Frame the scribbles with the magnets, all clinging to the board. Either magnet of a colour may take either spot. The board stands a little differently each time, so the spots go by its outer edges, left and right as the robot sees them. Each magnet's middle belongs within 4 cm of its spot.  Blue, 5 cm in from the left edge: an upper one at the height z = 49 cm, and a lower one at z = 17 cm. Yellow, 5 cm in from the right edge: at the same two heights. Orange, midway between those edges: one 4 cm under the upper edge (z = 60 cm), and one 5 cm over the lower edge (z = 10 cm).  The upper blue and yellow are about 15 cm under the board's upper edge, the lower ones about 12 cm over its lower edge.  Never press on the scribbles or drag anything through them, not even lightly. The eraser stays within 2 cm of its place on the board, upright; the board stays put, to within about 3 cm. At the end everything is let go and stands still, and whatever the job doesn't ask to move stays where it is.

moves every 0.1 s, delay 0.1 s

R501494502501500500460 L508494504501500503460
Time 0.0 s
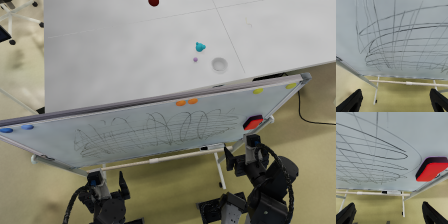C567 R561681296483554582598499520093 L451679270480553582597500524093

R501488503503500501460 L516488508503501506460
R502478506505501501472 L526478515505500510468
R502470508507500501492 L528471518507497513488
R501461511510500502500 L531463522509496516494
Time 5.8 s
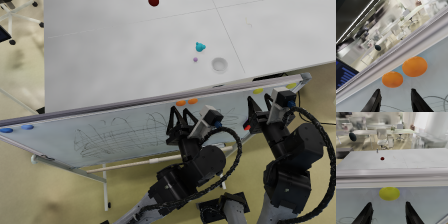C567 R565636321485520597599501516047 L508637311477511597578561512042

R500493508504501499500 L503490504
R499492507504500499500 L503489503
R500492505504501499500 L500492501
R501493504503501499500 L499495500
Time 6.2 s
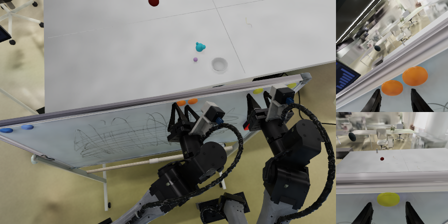C567 R565636323485519597599501515047 L509635312477510597579560512042

R501493502503500499500 L498497499
R500492502503500499500 L498497499
R501493502503500499500 L498497499
R501493502503500499500 L498497499
R500492502503500499500 L498496499
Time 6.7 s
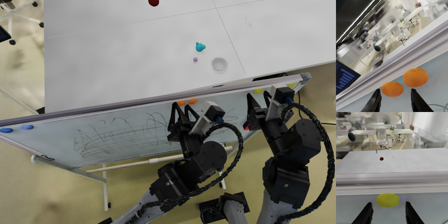C567 R565636323485519597599501515047 L509635313478510597579560512042

R500492501503500499500 L499497499
R500492501504500499500 L499498499
R500492500503500499500
R500495500
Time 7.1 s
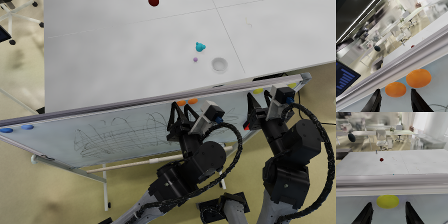C567 R565635323485517597599499515047 L508634312478510597579560512042

R500498500
hold
hold
hold
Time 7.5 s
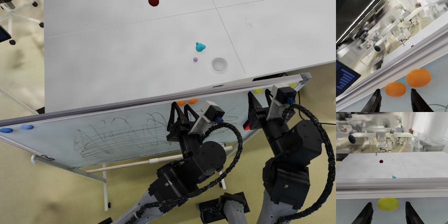C567 R565633323485515598599499515047 L508634312478510597579560512042

hold
R500502499
R500503500499500501469 L500500500500500500473
R500503500499500501469 L500500500500500500473
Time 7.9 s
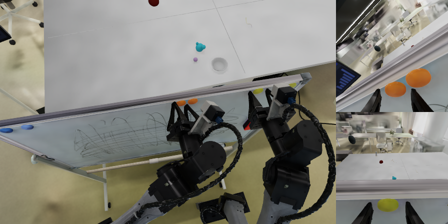C567 R565633323485515598599499515032 L508634312478510597579560512029

R500503500499500501483 L500500500500500500487
R500504501499500501489 L500500500500500500490
R500504500499500501489 L500500500500500500490
R500504501499500501489 L500500500500500500490
R500504501
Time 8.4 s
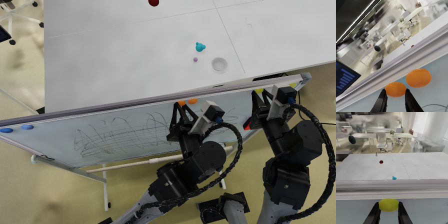C567 R565633323485515598599499515027 L508634312478510597579560512026

R500505502
R500504501
R500504501
R500504500
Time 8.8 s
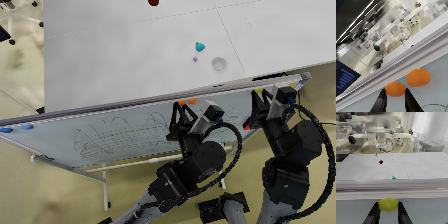C567 R565633323485515598599499515027 L508634312478510597579560512026

R500503500
R500503500
R500502500
R500502499
R500502499
R500502499
R500502500
R500502500
hold
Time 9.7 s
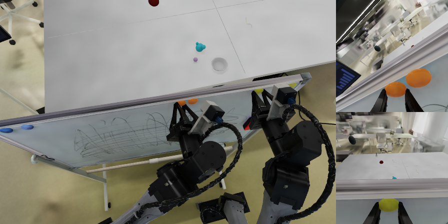C567 R565634323485515598599499515027 L508634312478510597579560512026

hold
hold
R501500493 L501500497
R502500486 L501500494
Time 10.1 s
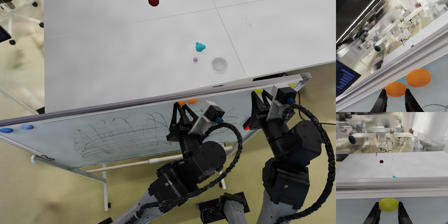C567 R565634323485516598599500515027 L508634312478510597579560512026

R506507475 L502500489
R508511464500499501490 L501500485
R505517463502498502490 L499500482500500498490
R500523470503495502490 L498499478500500496490
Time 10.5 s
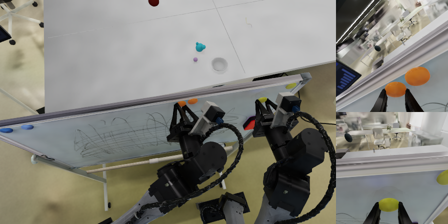C567 R570640315491519598600504509027 L510635311478510597578561511026

R498531480502493503490 L493498477501499494490
R500530489503493503490 L487496480502498491490
R501529494504494502490 L485496483502497489490
R499526495506494501490 L484497486502497488490
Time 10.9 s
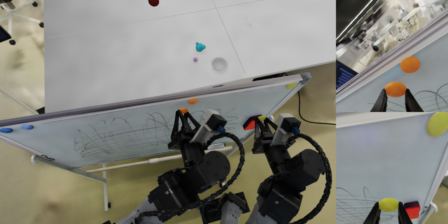C567 R572656309488523597599514509027 L509635306479512597581557510026

R498511496507494498490 L488498488502497491490
R499511498507495498490 L489498490502498491490
R501514500507495498490 L488499491502498490490
R503525499506496499490 L486499491502498489490
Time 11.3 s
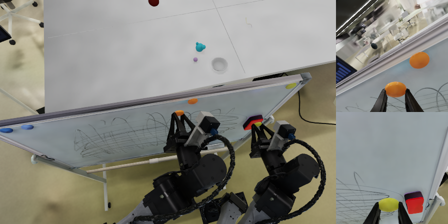C567 R573667309485522596598519511027 L507635305479512597585551512026

R502515500506497498490 L488499492502498491490
R502513500507497498490 L488498493502499490490
R502514500507497498490 L488499494501499490490
R505524500506497500490 L488500494501500489490
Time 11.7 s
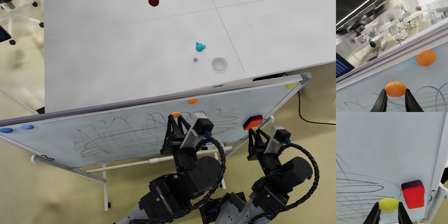C567 R575678309483522596597523511027 L505634303479513597589544513026

R503515500505497500490 L489500495501500491490
R503515500506497499490 L488499495501499490490
R504516501506497499490 L487499496501499489490
R506526501505497500490 L486500496501499489490
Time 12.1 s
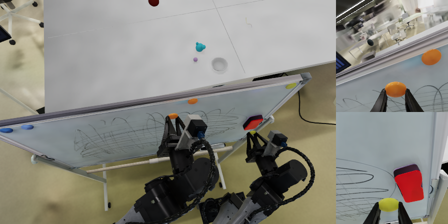C567 R577691309482522596595529511027 L502635303480514597592537513026

R504516501505498499490 L488499496501499490490
R505515501505497499490 L487499495502499490490
R505517501506497499490 L487500495502499490490
R508527501505498501490 L486501496501499489490
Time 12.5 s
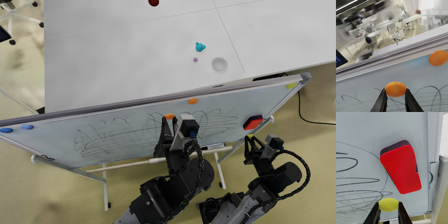C567 R579700309481522596594533511027 L500635302481515597594531514026

R505519501505498500490 L489498497502499490490
R506516502505497499490 L489498496502500490490
R507516503506497497490 L489499496501500490490
R508526502505497499490 L487500496501500488490
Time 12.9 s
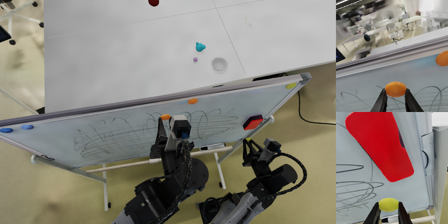C567 R581712309480522595591540510027 L498635302482516597596524514026

R506518501505497498490 L489499497501499490490
R507515503506497497490 L488500498501499490490
R508515506508497495490 L488501500501500490490
R508524506507497497490 L486502502501500489490
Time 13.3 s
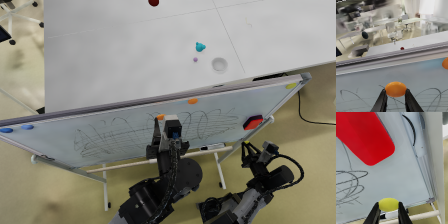C567 R583724309478523595588546509027 L495634302483517597598515515026

R507516505506498496490 L489501500501500491490
R509510511508498494490 L491499504502500491490
R510508517510498492490 L492499508502500491490
R509518520508498495490 L491499512502500491490
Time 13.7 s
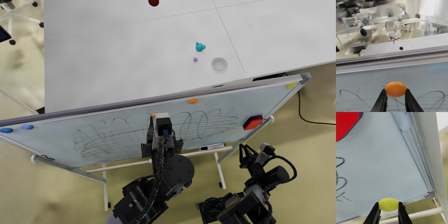C567 R585735311476523594585552508027 L492635304483518597598509515026

R507511516507499495490 L494498508502500493490
R510495522510500489490 L497499507502501494490
R511488526511500488490 L499499507501501495490
R507494527509500491490 L498500508501501496490
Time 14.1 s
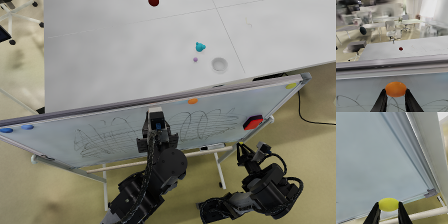C567 R584745316473524593582556510027 L490635307484518597599505516026

R509494525508501493490 L499500508501500496490
R510491521508502493490 L501499506501501496490
R510488519507502493490 L502500506501501497490
R508489516506501494490 L502499505502501497490
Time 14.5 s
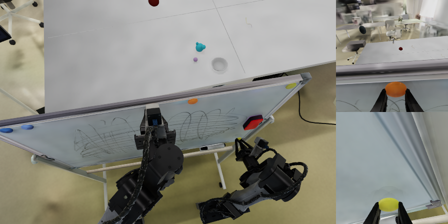C567 R584746321474522594583555510027 L489635309484519597599505516026

R505491515505501495490 L501498506502500497490
R504493514504501496490 L501498507502500497490
R503494514504501496490 L501498509502500497490
R504494513504501496490 L500498509502500497490
